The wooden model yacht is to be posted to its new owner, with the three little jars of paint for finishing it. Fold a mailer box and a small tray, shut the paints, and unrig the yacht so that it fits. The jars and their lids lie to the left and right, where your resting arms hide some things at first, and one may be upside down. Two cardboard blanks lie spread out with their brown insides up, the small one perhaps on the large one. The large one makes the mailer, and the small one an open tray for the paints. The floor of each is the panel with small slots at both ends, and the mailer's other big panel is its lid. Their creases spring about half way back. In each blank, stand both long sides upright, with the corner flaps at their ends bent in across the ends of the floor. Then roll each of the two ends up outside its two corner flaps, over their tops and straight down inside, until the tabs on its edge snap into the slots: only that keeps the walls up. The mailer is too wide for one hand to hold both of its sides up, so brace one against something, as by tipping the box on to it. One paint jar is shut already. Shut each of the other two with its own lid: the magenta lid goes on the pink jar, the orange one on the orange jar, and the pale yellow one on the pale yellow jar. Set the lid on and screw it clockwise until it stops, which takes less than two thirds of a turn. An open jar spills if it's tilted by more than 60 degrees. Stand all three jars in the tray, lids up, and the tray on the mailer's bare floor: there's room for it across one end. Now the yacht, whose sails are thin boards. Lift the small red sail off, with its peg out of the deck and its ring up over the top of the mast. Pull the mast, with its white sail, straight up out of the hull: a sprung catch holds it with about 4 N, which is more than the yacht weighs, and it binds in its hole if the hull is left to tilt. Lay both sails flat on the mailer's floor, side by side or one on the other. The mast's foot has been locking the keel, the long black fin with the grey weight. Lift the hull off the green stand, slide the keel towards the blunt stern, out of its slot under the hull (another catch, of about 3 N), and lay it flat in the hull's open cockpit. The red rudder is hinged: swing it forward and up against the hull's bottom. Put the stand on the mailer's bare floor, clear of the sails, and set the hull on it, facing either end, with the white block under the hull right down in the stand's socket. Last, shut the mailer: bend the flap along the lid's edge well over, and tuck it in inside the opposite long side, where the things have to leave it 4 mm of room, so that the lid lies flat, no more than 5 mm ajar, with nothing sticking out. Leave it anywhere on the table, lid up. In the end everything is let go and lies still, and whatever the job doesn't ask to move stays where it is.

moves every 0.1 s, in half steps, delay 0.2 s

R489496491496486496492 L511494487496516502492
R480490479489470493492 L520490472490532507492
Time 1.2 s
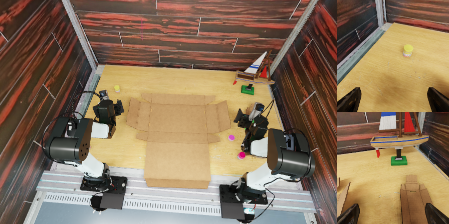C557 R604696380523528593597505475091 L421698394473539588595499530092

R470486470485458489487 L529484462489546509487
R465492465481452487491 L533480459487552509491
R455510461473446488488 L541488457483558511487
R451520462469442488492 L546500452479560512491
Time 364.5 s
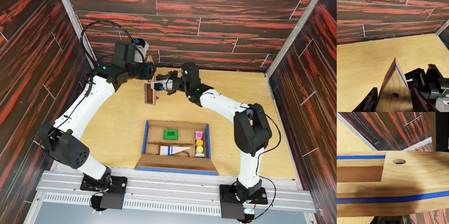C557 R486659401416526548504416554019 L481639397545556570589478460046

R508598471474498478490 L498466528520494496490
R508598471474498478490 L498466528520494496490
R508598471474498478490 L498466528520494496490
R508598471474498478490 L498466526520496496490
R508598471474498478490 L500466526520496496490
R508598471474498478490 L500466526520496496490
R508598471474498478490 L500466526520496496490
R508598469474498478490 L500466526520496496490
R508600469474496478490 L500464526520496496490
R508600467472496478490 L500464528520496496490
R508600467472496478490 L500464528522496496490
R507602465472496478490 L500464528522496496490
R507602465472496478490 L500464528522496496490
R505602463472496476490 L500462530522496496490
R505602463470496476490 L500462530522496498490
R505604463472496476490 L500462530524496496490
R505604463472496476490 L500462530524496496490
R507604463472496476490 L500462530522496496490
R507604463472496476490 L500462530522496496490
R505604463470496476490 L500462530524496496490
R505602463472496476490 L500462530524496496490
R507602463472496476490 L500462530524496496490
R507602463472496476490 L500462530524496496490
R507604463470496476490 L500460530524496496490
R505606461470494476490 L500458532524496496490
R505608460468494476490 L500456532526496498490
R505610460468494476490 L500454532526496498490
R505612458468494474490 L499452534528496498490
R505616456466494475490 L499450534528496498490
R505616456466492475490 L499448534530496498490
R504620454466492475490 L499446536530496498490
R504618454466492475490 L499446536530496498490
R504618454466492475490 L499446534530496498490
R504618454466492475490 L499446536530496498490
R504618454466492475490 L499446536530496498490
R504618454466492475490 L499446536530496498490
R504618454466492475490 L499446536530496496490
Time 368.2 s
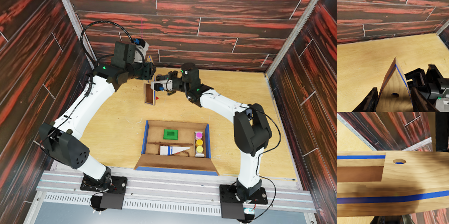C557 R485659401416526547505416554019 L481639397544556570589478461046

R504618454466492475490 L499446536530496496490
R504618454466492475490 L499446536530496498490
R504620452464492473490 L499444536530496498490
R504622450464492473490 L499442536532496498490
R504626450462492473490 L499440538532496498490
R502628448462490473490 L499438538534494497490
R502628446462490473490 L499436538534494497490
R502630444460490471490 L499436538536494497490
R502634442460490471490 L499434540536494497490
R502634444460490471490 L499434540536494497490
R502634444460490471490 L499434540536494497490
R502632444460490471490 L499434540536494497490
R502634442460490471490 L499432540538494497490
R504624448464492473490 L499438536534496497490
R511598467470498478490 L504464526524500502490
R521578486476504480490 L510496519510504505490
R523578488474506480490 L510496519510504505490
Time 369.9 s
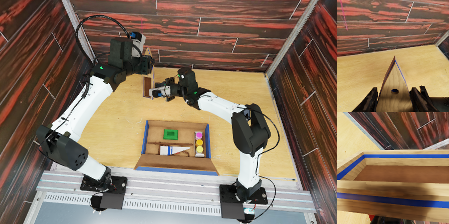C557 R483667394414533539496420559019 L480631400543546578590480462046

R523578490474506480490 L510496519510504503490
R523578490474506480490 L510496519510504503490
R523578490474506480490 L510496519510502503490
R525578490475506482490 L508496519510502503490
R523578490475506482490 L508496519510502501490
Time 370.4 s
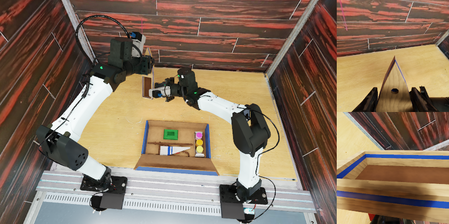C557 R482667394414533539496420559019 L480631400543545578590481461046

R523578490475506482490 L506494520510500501490
R523578490475506482490 L506494520510498501490
R525574488477506482490 L503490518510498499490
R523572488477506482490 L501488518510498499490
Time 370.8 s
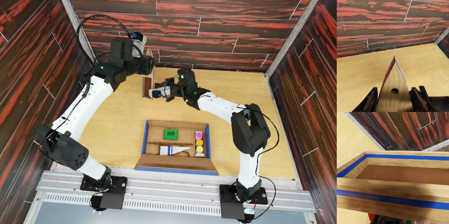C557 R482667394414533538496420560019 L481631400544546577590482459046

R523570488477506482490 L499486518510496499490
R523570488477506482490 L501486516510498499490
R523570488477506482490 L499484516510498499490
R523568490479506484490 L499484516512496497490
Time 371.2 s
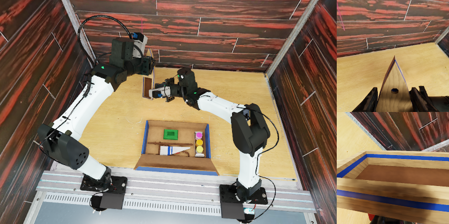C557 R483668394414534538496420560019 L481632401544546577589482459046

R523568490479506484490 L499482516512496497490
R513538493487504491490 L497484508508496497490
R506510498498500498490 L494486500504496498490
R500490500504500502490 L492486495502496496490
R508496501504502502490 L493498490502494496490
R516504503504506502490 L495510486500492496490
R524510504506508500490 L496524480500490496490
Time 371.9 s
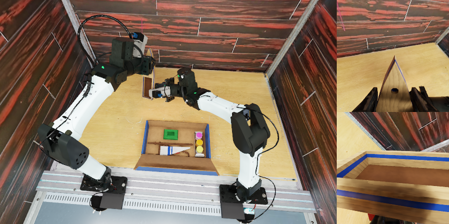C557 R482667394414533539496420560019 L481632401544546577590482459046

R533518506504510498490 L500538476496490494490
R539514509504514498490 L500542474496490494490
R545506513506516498490 L500540474493490492490
R561504513508508503490 L500530476493492492490
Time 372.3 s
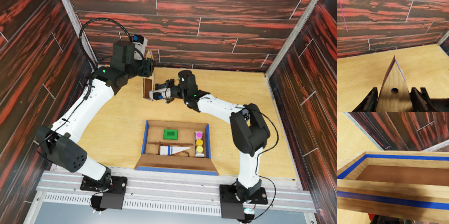C557 R483669394413530539498418557019 L481633400542544579591483462046

R577504514509500509490 L498522480493494492490
R579522506507488517490 L495520484494494494490
R574542496504478520490 L491520485494494498490
R547558486501478518490 L489522483492496499490
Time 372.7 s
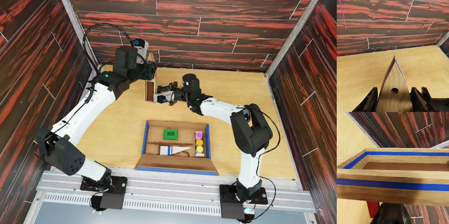C557 R487671393411525538500416555019 L482635399541542581591482463046

R520528494512482521490 L494556474478500504490
R506494504520490523490 L500584478468502506490
R507472513522496522490 L503596482467502509490
R510462523521502518490 L503584484469504508490
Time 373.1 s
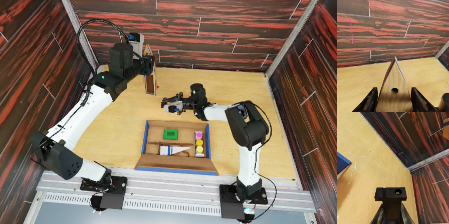C557 R493689387405524522494422562019 L481626399540531586591481464046

R508464527517508517490 L503564484475504508490
R506468532515510513490 L503544488481504508490
R505472534513512511490 L503534492484502505490
R505476536511514509490 L502526494488502505490
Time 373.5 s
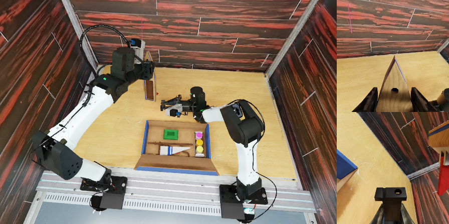C557 R491690385403517515495419558019 L480633398539539583592480466046

R505474536511514509490 L502512496494502502490
R501470536511514509490
R499468536513514509490 L500492500
R503462538513514509490 L500490502
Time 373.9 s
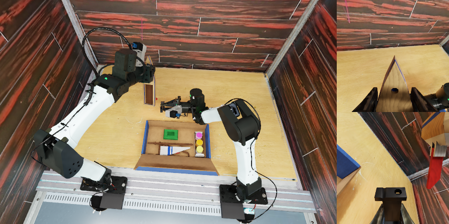C557 R491694385402517514495419558019 L480638397539545580592480467046

R505456540513516509490 L500490502
R509450541513516509490 L500490502
R509450541513516509490 L500490502
R509450541513516509490 L500490502
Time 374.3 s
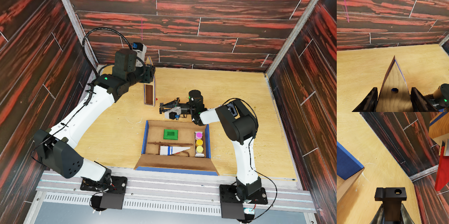C557 R490695384402517513494419559019 L481638396539545580592480466046

R509452541513516509490 L500490502
R509456539513516507490 L500490500
R508468529508514505490 L500492500
R508478521506510504490 L500494500
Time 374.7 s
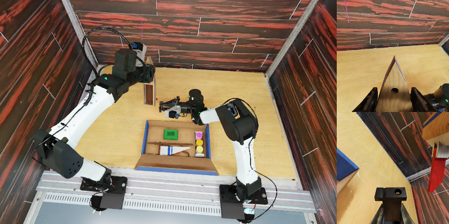C557 R489693386402514515497418557019 L481638397539545580592480466046

R507482513504506502490 L500496500
R507486510 L500496500
R504488504 L500496500
R502490500 L500496500
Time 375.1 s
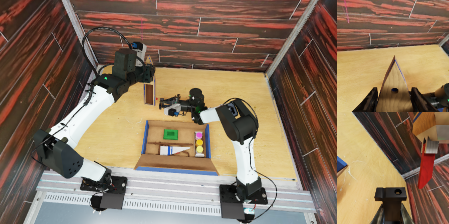C557 R490691389403512520501416555019 L481638397539545580592480466046

R500490498 L500496500
R500494496
hold
hold
